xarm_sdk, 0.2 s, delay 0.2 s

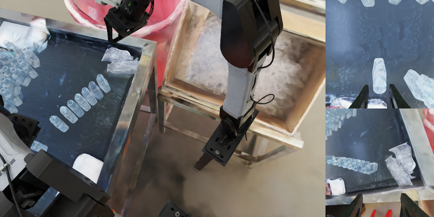R 401 -176 176, 31 38 -87, 2 -92 -40, 57. L 431 192 87, 16 4 -99, 34 -94 1, 32. Camera 44 108 732, 22 -30 -93, -81 -59 0
right.set_servo_cartesian([401.3, -175.9, 175.8, -155.3, -17.1, -6.7])
right.set_gripper_position(528)
left.set_servo_cartesian([430.6, 191.8, 87.0, 179.3, -9.7, 19.7])
left.set_gripper_position(299)

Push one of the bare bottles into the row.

right.set_servo_cartesian([401.5, -175.6, 176.8, -155.3, -17.2, -6.7])
right.set_gripper_position(538)
left.set_servo_cartesian([432.0, 193.1, 62.7, 179.5, -9.3, 20.1])
left.set_gripper_position(289)
